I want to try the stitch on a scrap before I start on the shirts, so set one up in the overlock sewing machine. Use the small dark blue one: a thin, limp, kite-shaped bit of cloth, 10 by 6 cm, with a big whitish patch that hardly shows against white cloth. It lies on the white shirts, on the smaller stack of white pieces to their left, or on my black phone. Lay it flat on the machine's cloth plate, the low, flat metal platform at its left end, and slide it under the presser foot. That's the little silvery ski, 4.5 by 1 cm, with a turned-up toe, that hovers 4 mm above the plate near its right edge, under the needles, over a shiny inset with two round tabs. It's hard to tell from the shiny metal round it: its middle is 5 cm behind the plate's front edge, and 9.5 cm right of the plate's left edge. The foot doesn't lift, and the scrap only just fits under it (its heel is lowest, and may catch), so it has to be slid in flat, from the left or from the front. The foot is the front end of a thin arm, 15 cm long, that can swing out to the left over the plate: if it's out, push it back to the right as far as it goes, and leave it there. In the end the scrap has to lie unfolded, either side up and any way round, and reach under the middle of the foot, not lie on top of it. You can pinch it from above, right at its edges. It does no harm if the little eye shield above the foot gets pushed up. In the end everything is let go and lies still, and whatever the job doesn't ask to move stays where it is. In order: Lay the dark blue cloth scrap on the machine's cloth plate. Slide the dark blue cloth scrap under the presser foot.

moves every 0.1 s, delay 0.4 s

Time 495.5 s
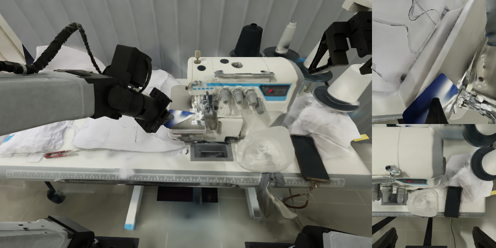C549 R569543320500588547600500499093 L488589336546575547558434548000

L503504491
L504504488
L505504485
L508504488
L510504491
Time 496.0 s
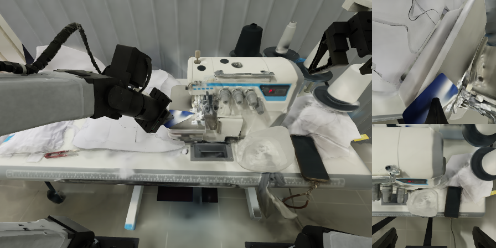C549 R569543320500588547600500499093 L488589336546575547558434548000

L513504495
L514504498
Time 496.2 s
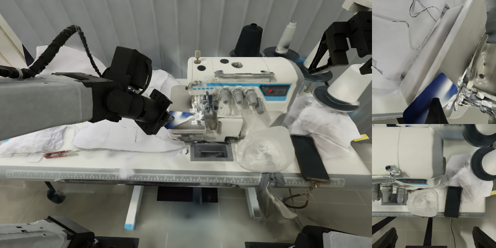C549 R569543320500588547600500499093 L488589334546575548558434547000

L509504500
L508504504
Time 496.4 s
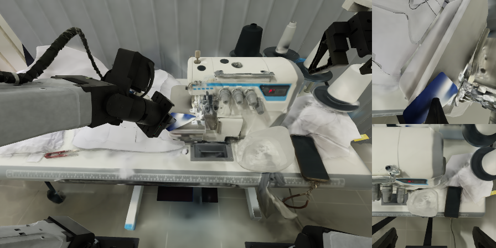C549 R569543320500588547600500499093 L490589332547575547558434547000

L508504506
L510504507
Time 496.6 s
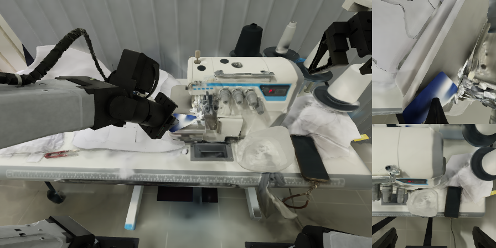C549 R569543320500588547600500499093 L492589331547575547558434547000

L509504507
L508504507
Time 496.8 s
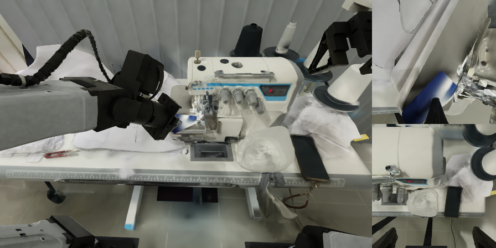C549 R569543320500588547600500499093 L494589330547575547558434547000

L508504507
L507504507
